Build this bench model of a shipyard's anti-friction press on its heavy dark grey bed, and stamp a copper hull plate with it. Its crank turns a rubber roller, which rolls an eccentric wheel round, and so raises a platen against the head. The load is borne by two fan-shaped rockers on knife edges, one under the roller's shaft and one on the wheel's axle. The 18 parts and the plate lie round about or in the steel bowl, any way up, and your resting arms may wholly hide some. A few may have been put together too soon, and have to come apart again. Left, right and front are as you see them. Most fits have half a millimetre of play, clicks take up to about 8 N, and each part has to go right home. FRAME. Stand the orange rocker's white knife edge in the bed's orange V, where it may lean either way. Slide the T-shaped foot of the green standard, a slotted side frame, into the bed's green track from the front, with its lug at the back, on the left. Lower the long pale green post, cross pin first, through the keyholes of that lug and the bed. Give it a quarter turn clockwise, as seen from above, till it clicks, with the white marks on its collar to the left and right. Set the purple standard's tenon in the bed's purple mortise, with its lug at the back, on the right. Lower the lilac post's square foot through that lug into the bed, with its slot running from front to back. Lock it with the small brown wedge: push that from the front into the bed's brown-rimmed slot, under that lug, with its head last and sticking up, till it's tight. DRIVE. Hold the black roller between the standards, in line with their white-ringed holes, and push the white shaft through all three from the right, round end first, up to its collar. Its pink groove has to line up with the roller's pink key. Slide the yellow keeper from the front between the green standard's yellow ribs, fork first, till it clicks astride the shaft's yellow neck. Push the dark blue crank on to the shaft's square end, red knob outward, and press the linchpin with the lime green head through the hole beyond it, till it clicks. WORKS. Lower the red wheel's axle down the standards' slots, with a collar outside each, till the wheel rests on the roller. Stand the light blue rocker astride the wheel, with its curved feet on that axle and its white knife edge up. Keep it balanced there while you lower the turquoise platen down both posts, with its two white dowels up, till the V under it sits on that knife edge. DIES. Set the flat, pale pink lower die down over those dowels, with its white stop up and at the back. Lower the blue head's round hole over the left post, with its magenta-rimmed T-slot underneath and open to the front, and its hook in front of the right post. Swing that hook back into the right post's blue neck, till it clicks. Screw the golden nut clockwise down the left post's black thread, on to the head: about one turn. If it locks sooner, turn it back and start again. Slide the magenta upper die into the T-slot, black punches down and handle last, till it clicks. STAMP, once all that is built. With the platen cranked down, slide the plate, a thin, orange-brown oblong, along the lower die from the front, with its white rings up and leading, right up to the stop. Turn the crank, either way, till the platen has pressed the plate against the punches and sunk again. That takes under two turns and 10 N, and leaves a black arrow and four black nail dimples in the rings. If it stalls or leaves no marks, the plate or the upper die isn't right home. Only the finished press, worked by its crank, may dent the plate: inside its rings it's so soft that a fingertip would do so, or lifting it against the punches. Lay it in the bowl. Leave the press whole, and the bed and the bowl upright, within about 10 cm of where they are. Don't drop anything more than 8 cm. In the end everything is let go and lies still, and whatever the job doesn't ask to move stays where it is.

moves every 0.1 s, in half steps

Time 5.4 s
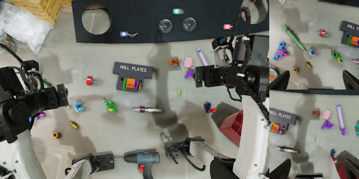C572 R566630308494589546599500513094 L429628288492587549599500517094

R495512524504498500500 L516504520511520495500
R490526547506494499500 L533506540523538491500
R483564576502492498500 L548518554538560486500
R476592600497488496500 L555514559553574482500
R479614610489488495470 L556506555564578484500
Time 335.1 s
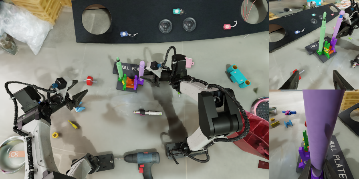C572 R508678327405527516516500599021 L445653304564534568573500432060

R502532502
R502532500494502497490
R502530498492502497490
R502522496492502497490
R502518496494502497490
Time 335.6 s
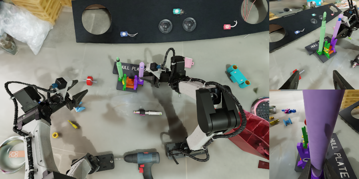C572 R508681327405527516516500599021 L445653304564534568573500432060

R502518496494502497490
R502518496492502497490
R502518496492502497490
R502518496492502497490
R502518496492502497490
R502518496492502497490
R502518496492502497490
R502518496492502497490
R502516496492504497490
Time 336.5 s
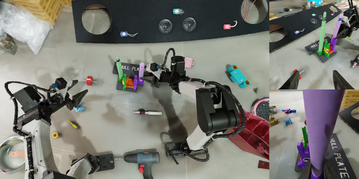C572 R508681327405527516516500599021 L445653304564534568573500432060

R502516498495504495490
R502516498493504495490
R502516496492504497490
R502516496492502497490
R502516496492502497490
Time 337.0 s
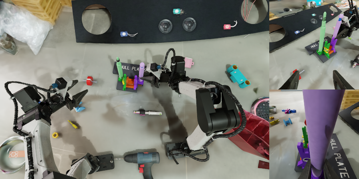C572 R508681327405526516516500599021 L445653304564534568573500432060

R502514498492502497490
R502514498494502497490
R502514498494502497490
R502514498494502497490
R502514498494502497490
R502514498494502497490
R502514498494502497490
R502514498494502497490
R500506498498502498490
R500498500502500500490
R500498500500500500521
R500500500500500500521
R500500500500500500518
R498482504506498503500
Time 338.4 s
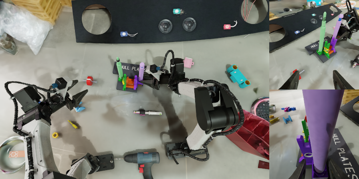C572 R508685326406529515517505598040 L445653304564534568573500432060

R497468508512498503500
R497464510512498503500
R508468501510496503500
R519468492506494503500
R538462486506494503500
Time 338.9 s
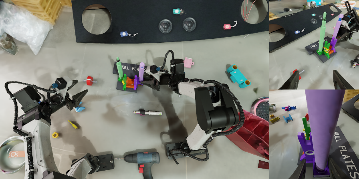C572 R510687325406531515518507598040 L445653304564534568573500432060

R554450486507494505500
R551442496513494508500
R540438505517494508500
R518446504517494508500
R504452498515492508500
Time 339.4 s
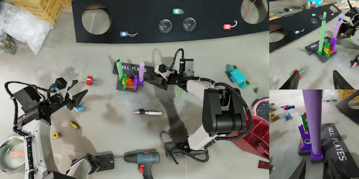C572 R519684325407532517520505598040 L445653304564534568573500432060

R498454498513492510500
R498456500513492510500
R498456502513494510500
R498456502513494508500
R498460504511494507500
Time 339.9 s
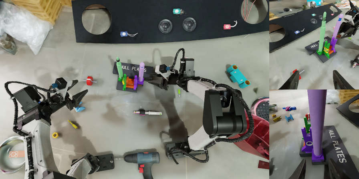C572 R518681325406529516518503598040 L445653304564534568573500432060

R500472504509496505500
R500488502
hold
hold
R500504498
R500504498
R500504498
R500504498
R500504498
R500504498
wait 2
R522506503493518491500
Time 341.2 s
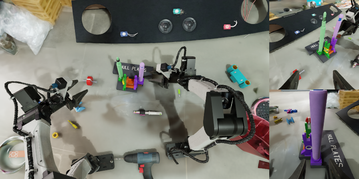C572 R518678325405527516516500599040 L445652304564534568573500432060

R545510508490534483500
R576514507485560472488
R597516514484578466488
R603522511484590466493
R607524515486596470500
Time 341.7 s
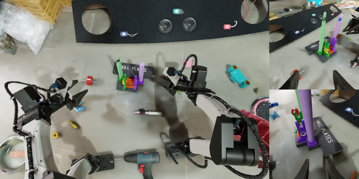C572 R532679321421543544549503587030 L445652304564534568573500432060

R604524519493600477500
R608518525500602484500
R607512531511602493500
R607504535520602498500
R587514543522586503500
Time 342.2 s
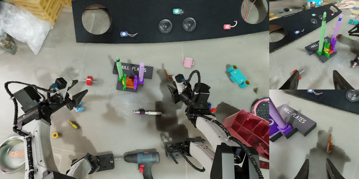C572 R548688318458551575587499549030 L445652304564534568573500432060

R567518548524570505500
R539522545514546504500
R520528533506528501500
R512500530510518501500
R511490526510514499500
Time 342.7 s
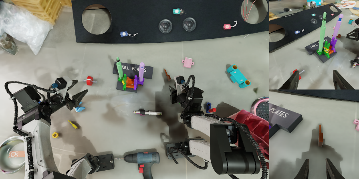C572 R551697320471553580594501533030 L445652304564534568573500432060

R511484524512512499500
R509484521510510499500
R510486519510510499500
R510488517508510499500
R508490515506510499500
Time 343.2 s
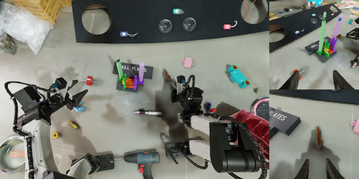C572 R552696321473551582595500531030 L445652304564534568573500432060

R506490513506506499500
R505492509504504498500
R503494506
R502496504
R500496504
